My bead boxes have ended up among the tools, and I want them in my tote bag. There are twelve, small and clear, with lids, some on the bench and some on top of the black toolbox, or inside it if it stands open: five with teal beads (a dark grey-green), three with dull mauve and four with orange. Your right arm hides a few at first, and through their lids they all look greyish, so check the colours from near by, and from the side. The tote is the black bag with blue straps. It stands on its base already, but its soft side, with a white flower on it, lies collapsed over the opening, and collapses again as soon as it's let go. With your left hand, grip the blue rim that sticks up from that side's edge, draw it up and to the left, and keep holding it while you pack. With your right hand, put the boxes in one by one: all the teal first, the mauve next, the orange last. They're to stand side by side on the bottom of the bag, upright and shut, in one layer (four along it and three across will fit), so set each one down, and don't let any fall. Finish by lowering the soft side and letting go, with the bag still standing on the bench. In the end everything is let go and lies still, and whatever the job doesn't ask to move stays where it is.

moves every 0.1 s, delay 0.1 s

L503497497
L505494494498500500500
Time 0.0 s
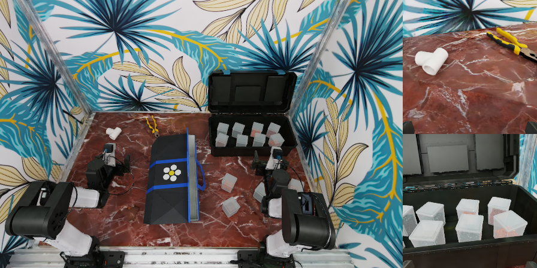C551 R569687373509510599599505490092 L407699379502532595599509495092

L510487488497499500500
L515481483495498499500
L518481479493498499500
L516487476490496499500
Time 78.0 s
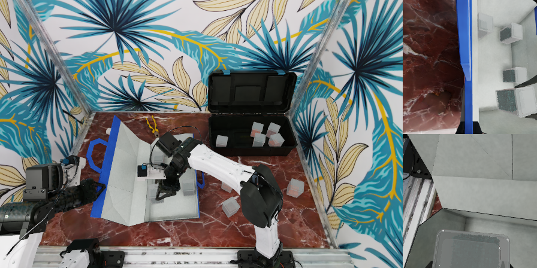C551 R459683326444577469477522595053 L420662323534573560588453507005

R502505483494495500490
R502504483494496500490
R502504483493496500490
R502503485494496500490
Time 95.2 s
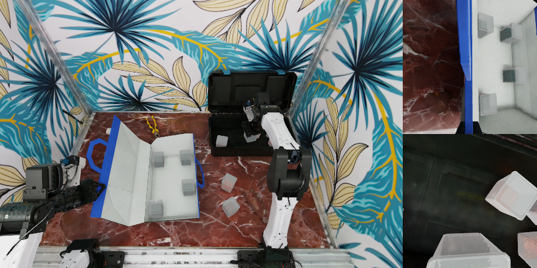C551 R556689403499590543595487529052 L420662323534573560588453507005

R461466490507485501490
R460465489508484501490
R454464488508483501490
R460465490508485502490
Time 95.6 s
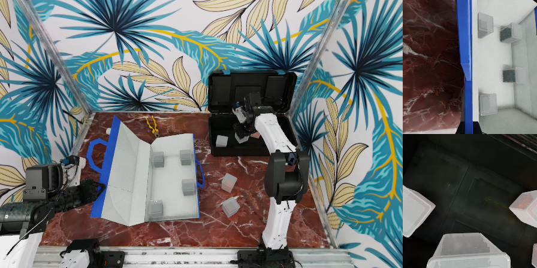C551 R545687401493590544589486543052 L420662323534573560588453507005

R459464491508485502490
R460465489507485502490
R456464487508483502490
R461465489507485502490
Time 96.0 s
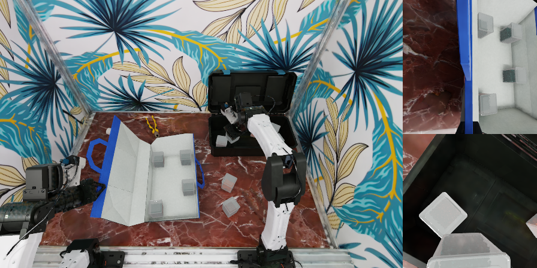C551 R533684398486589544582486555052 L420662323534573560588453507005

R460461489508485503490
R459460489508485503490
R454456489509483503490
R460456491510485504490
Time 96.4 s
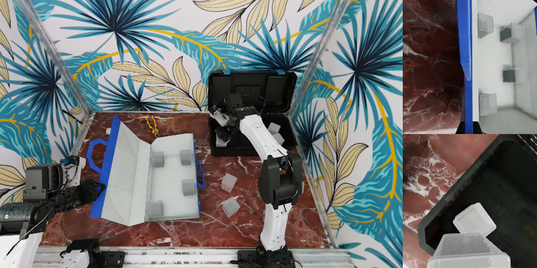C551 R522682395480589542573485566052 L420662323534573560588453507005

R459457491509485504490
R460459489509485504490
R454456489509483504490
R459461490508485504490
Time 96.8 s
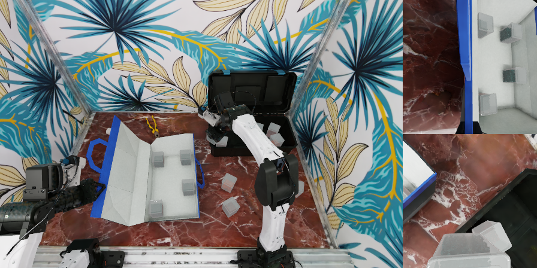C551 R511677392473587542563483576052 L420662323534573560588453507005

R459464489507485504490
R459470489506485503490
R454472488505483502490
R460477489504485502490
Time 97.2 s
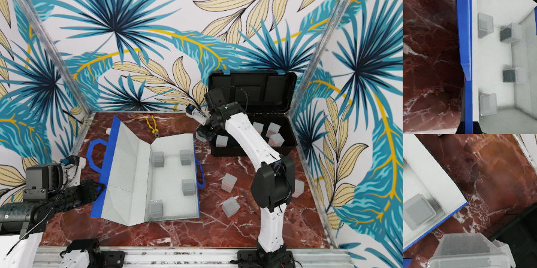C551 R499670390466584542552480583052 L420662323534573560588453507005

R459478488504484503490
R460479486503484502490
R454475486504482503490
R460477487504485503490
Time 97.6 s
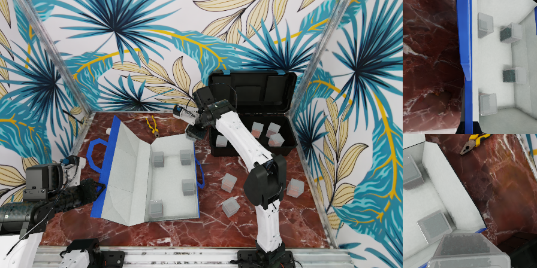C551 R488667388460583538539478589052 L420662323534573560588453507005

R460483484502483502490
R460489484501482500490
R461491486501482500490
R467507483498481498490
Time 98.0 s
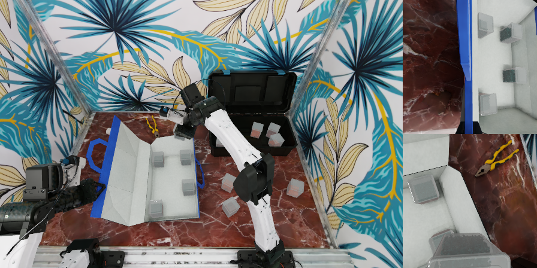C551 R476665386454582533525476594052 L420662323534573560588453507005

R475520481495481496490
R482523484494482496490
R487523488494485496490
R490517488495487497490
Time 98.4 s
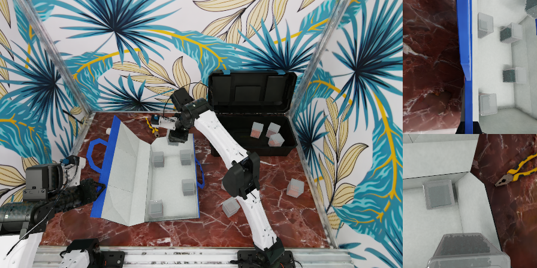C551 R469674384454586522509480598052 L420662323534573560588453507005

R493511487496490498490
R494505488497491499490
R494502489498493500490
R494502491498493501490
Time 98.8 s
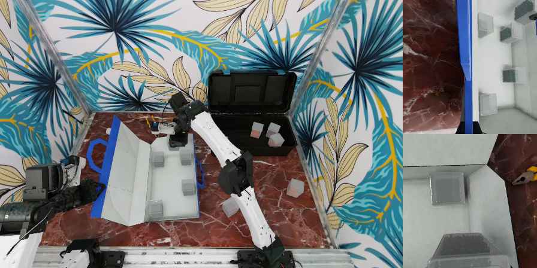C551 R468681383457589514500484599052 L420662323534573560588453507005

R494502491497494501490
R494504491497495501490
R495505492497495500490
R495503491497496500490
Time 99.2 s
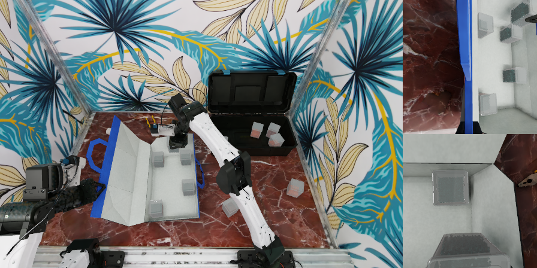C551 R468684383458590511496486599052 L420662323534573560588453507005

R495500492498496501490
R495496493498497502490
R495492493499497502490
R495492493499498502490
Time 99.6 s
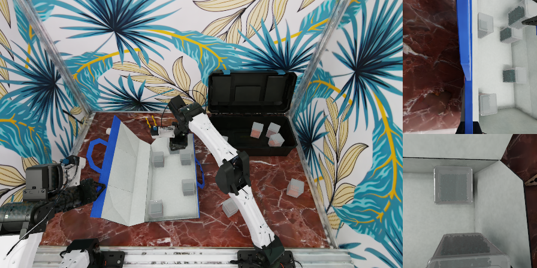C551 R468687382459591510494487599052 L420662323534573560588453507005

R495492493499498502490
R495492492499498502490
R495492493499498502490
R495493495
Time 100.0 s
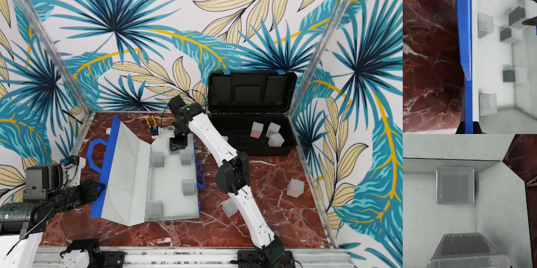C551 R468686382459591509494488599052 L420662323534573560588453507005

R496496496
R498501497
R500504498
R501504499
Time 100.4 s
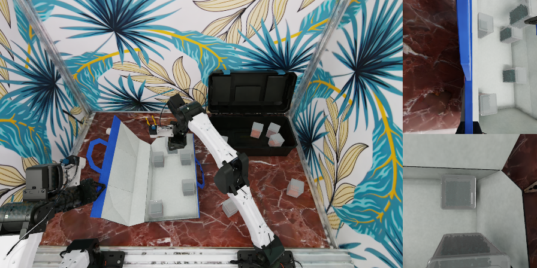C551 R466683381457590508492487599051 L420662323534573560588453507005

R501504500
R501502501
hold
hold
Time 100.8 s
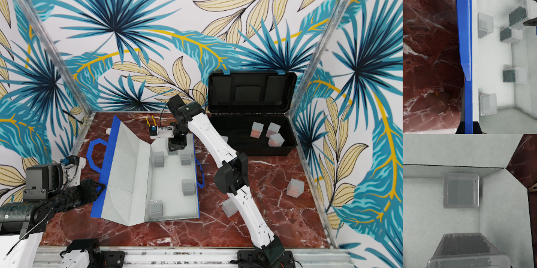C551 R467685380458590507492489599051 L420662323534573560588453507005

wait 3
R499503503
R497507504500500501490
R495514505499500502490
R493520506
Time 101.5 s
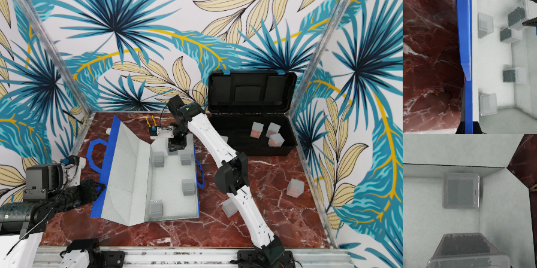C551 R467685380458590507492489599051 L420662323534573560588453507005

R493522506499500503490
R492518507500501504490
R494515507502501504490
R496511506503501504490
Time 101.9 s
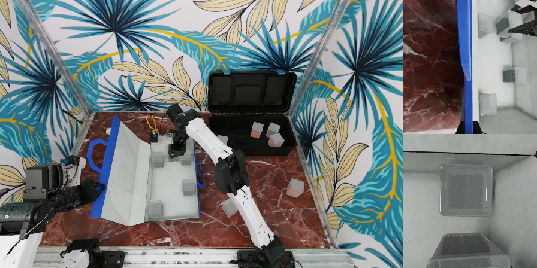C551 R466699380460592501491495600051 L420662323534573560588453507005

R498506505503501504490
R497496506505501505490
R496486508506501506490
R498490506505501505490
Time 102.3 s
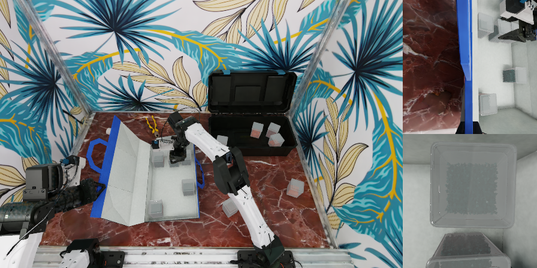C551 R466708379461592498491498600051 L420662323534573560588453507005

R499491505504501504490
R501492504503502502490
R502493503
R502493503
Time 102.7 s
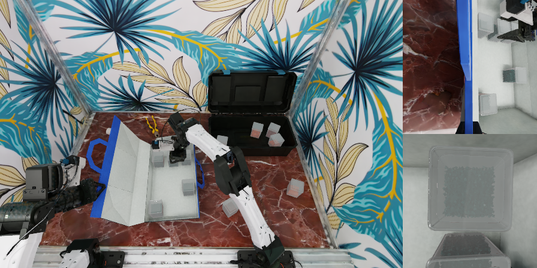C551 R465709379459591500491496599051 L420662323534573560588453507005

R502493503501501501508
R502493503
R502493503
R502493503
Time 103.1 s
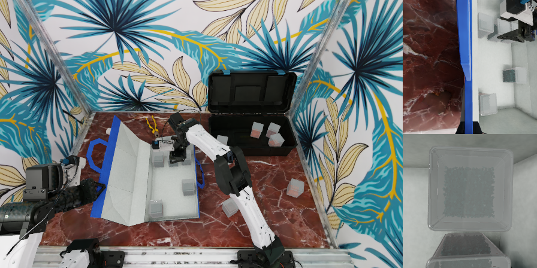C551 R465709379458591501491495599051 L420662323534573560588453507005

R502493503
R502493503501501501514
R501493502501501501512
R500493501501501501507
R500493502
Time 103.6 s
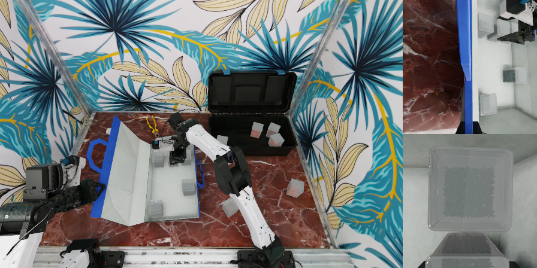C551 R465709379458591501491495599063 L420662323534573560588453507005

R500493501
R500494501
R501484501
R503474501
R507455500501506501500
R513441498501512502500
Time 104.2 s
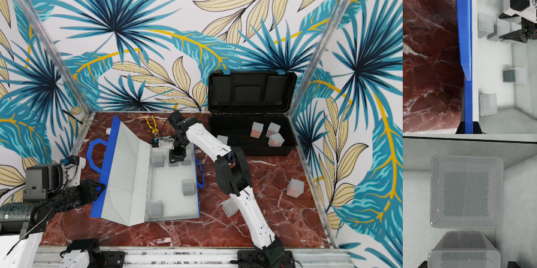C551 R465706380457590502491494599063 L420662323534573560588453507005

R524440498501520502500
R533443502501525502500
R542463506500527501500
R545483512499526500500
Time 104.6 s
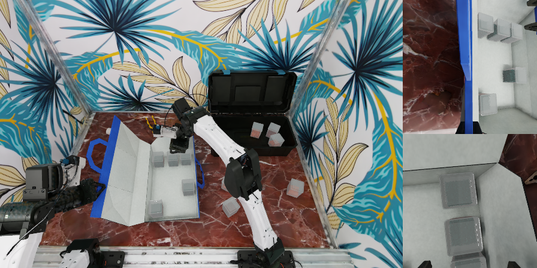C551 R469685380453587511505490599063 L420662323534573560588453507005

R540500513498523498500
R538506517500521499521
R539506518501519500521
R543503519502519500511
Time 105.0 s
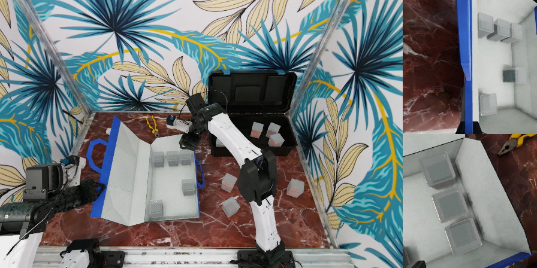C551 R483678381455587521530493595078 L420662323534573560588453507005

R533499519504515500500
R532502520504514500500
R534508518503514500500
R540512518502515500500
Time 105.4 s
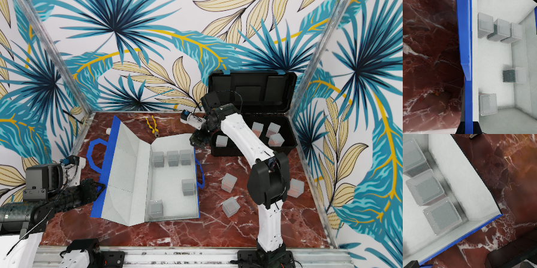C551 R494677386457586529544492590084 L420662323534573560588453507005

R535510517502513499500
R536507520504513500500
R536508520504513500500
R541511519503514500500
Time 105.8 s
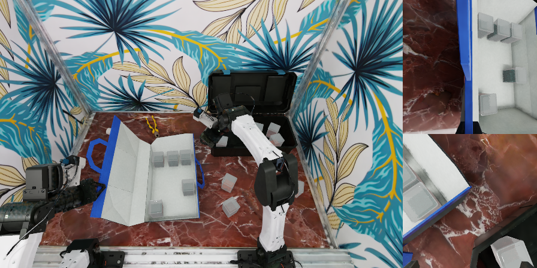C551 R507679389460585535556493582084 L420662323534573560588453507005

R534510517503512500500
R535510518503513500500
R535510517503513500500
R541511518503515500500
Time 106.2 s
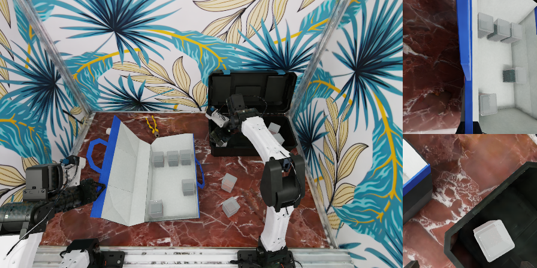C551 R518681393464584540566493574084 L420662323534573560588453507005

R535510516503513500500
R537511517503514500500
R537511518503515500500
R542513519503518500500
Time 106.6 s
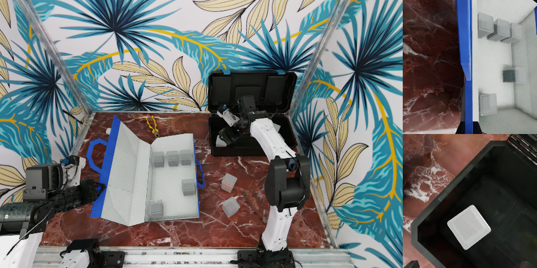C551 R529683397468583545576494565084 L420662323534573560588453507005

R534511515503515499500
R535511515503516499500
R536511516503517499500
R539511517503518500500
